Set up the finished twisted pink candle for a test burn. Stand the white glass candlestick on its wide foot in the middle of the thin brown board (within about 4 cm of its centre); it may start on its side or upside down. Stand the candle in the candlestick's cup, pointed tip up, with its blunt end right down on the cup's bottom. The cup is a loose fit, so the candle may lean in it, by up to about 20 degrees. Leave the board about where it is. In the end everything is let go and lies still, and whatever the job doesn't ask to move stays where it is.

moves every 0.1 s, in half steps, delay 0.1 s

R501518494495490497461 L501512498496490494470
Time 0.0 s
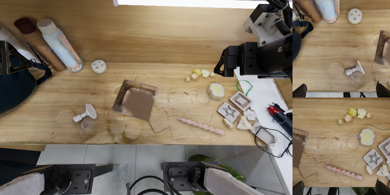C563 R561563305501590545600499500092 L416558303500586551600499502092

R502536487492480494461 L503524495494480490470
R503556481487466491483 L502538492490470484487
R502560479487458489500 L503542490489460481500
R500560478488452488500 L501540489490456479500
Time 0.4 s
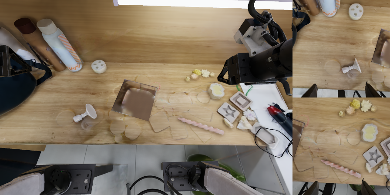C563 R562572302499593536599497511054 L417564302501589545599492513063

R498560477489448486500 L501540489491452478500
R500560478488446488500 L500540491491452478500
R501562476488446488500 L501542489489452477500
R502562479488446488500 L503542490489452477500
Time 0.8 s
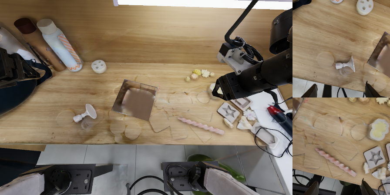C563 R562584298497597526593494535054 L418572300502592538592483536063

R501564476488446488500 L503542490489452477500
R503562477489448486500 L503542490489450477500
R506564474487448485500 L504542491489450477500
R509564473487448485500 L504542491489452477500
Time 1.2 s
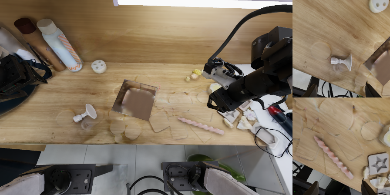C563 R561596294495599516581494558054 L418580298504595531578478558063

R509564473486448484500 L504542491490452475500
R510566476486448484500 L506544492490452475500
R510568476484448483500 L504544491490450475500
R509570473481448484500 L504544491489450472500
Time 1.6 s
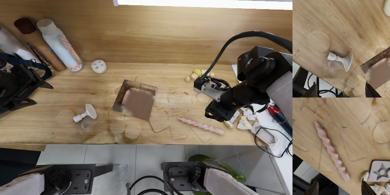C563 R563607290499600508565494576054 L419588297507596525561476575063

R507572472481446484500 L504544491489450472500
R506572474481446484500 L506544492489450472500
R507572472479446483500 L506546492487450471500
R505548480484460488500 L506546492487450471500
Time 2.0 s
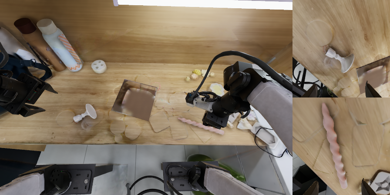C563 R563619286505600500544498590054 L419596295513597522538475589063

R504524487490476493500 L506548492485450472500
R504508497498486495500 L508550493485452472500
R501506498497490496500 L508550493485452472500
R499504497497494496500 L509548491486452471500
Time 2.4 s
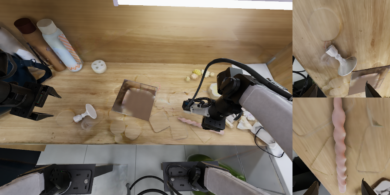C563 R564621285507600497536500593054 L420604293520596518513479597063

R498504499499494497500 L509548491486450471500
L509548491486450471500
L509548491484452470500
L507532495487464478500
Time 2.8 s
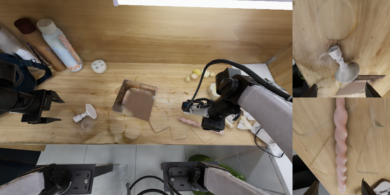C563 R564622284508600496534501594054 L421612292527595517488486598063

L507530495488468479500
L505528498492468480500
L505532494490468479500
L506520496492478485500
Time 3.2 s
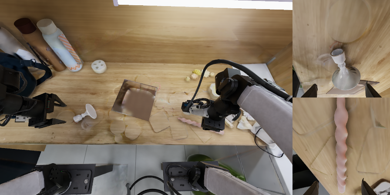C563 R564622284509600496534501594054 L421617291532593517472492596063

L506516496494480486500
L504516500495480487500
L504520497494480486500
L504520496494480486500
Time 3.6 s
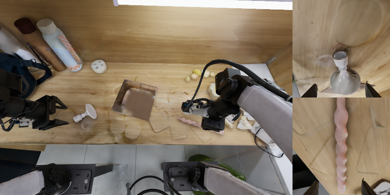C563 R564622284509600496534501594054 L421619291535592517464496593063

L504520496494480486500
L504516497495482488500
L503510499496488489500
L503506499497492492500
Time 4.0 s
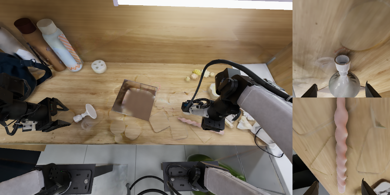C563 R564622284509600496534501594054 L422621290537591517458500591063

L502504501499494493500
L503504499498494495500
L502504501498496495500
hold
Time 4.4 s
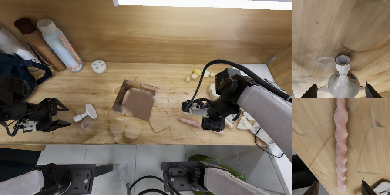C563 R564622284509600496534500594054 L422622290538591517456501590063

hold
hold
hold
hold
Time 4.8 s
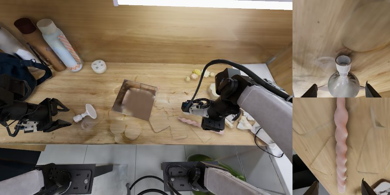C563 R564622284509600496534500594054 L422622290539590517456502590063

R503516499 L504516504
R504532500 L512532508
R504544496 L520542505
R505544494 L523538503
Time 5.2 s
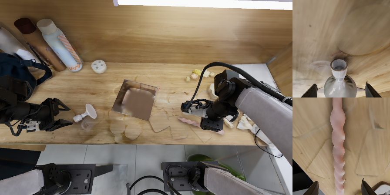C563 R564626285509600498533498594054 L422626292538590519455500589063

R506536492 L521532502
R505524494 L515522501
R504520496 L514518498
R504520496 L513516500
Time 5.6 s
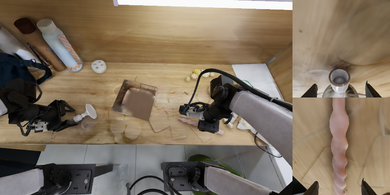C563 R564631285509600498533499594054 L424630293539590519454501589063

R505520494 L513518500
R505520494 L513518500
R507518495 L513518500
R507518495 L514516498
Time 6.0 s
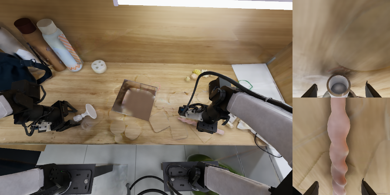C563 R564634285509600498532499595054 L425633293539590519454501589063

R507512495 L513510497
R505508494 L508506497
R507504495 L507502499
R506502496 L505502498
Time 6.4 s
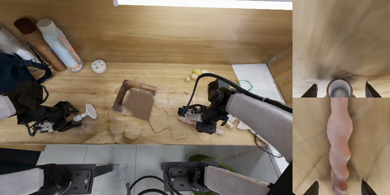C563 R564635285509600497532500595054 L426634293539590519454502589063

R506502496 L505502498
R506502496 L505502498
R505502498 L505500498
hold
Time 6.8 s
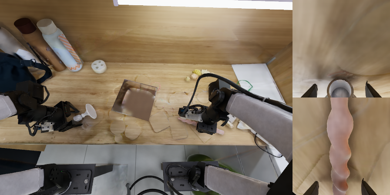C563 R565636284509600497533500594054 L427634293539590518455502589063

hold
hold
hold
R500498500500500500460 L498500499502500501460
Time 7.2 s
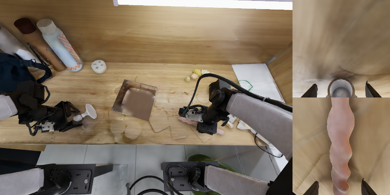C563 R565636284509600496533501594054 L427634293539590518455502589063

R500500500500500500460 L498500499502500501460
R499498502500500500468 L497500501502500501460
R500500500500500500481 L497498501502500501468
R499498502500500500482 L497498501502500501468
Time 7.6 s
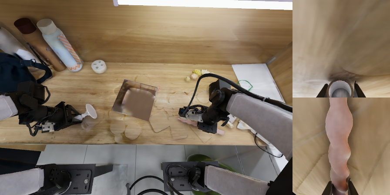C563 R565636284509600496533501594019 L427635293540590518455502589032

R499498502500500500482 L499500502502500501468
R496470504501500503490 L499468502
R492442507504500506490 L501436503501500503490
R478424527512500517490 L506412514509506509490
R464416545524500528490 L508402542522512518490
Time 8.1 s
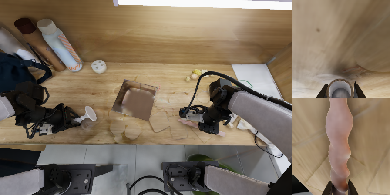C563 R564630283506600493533505594019 L428629290539591514456504590033

R446426551526500542490 L521418544528518525490
R433434549527498549490 L528436538528520529490
R423438551527498554490 L531448536526520533490
R420436549528498556490 L528450538528520534490
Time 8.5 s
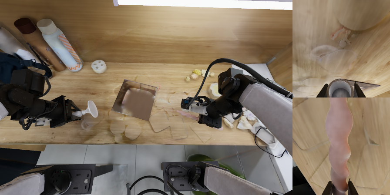C563 R556622289486599502533503594019 L434621293529594520471489595033

R419432551529498559490 L525448544530520535490
R417428550528498561490 L525444544531520536490
R416426548528498561490 L527444545532520538490
R416426548527500563490 L526444546535520537490
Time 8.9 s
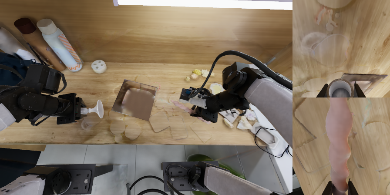C563 R546614295461591513532501595019 L441616296516595528490473596033

R417426546525500562490 L526446546535518537490
R416424548525500562490 L526446546535518537490
R416422548524500563490 L528444547535520537490
R416420548522500564490 L527444549535520537490
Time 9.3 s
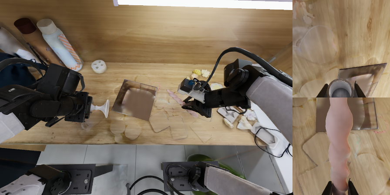C563 R536606301439576522533498595019 L448613299504592539511461591033

R412420541519498565490 L528448547535520537490
R412420537516498566490 L529454546534522539490
R412422528514498567490 L531456546534524539490
R411428516506496570490 L531456546533524541490
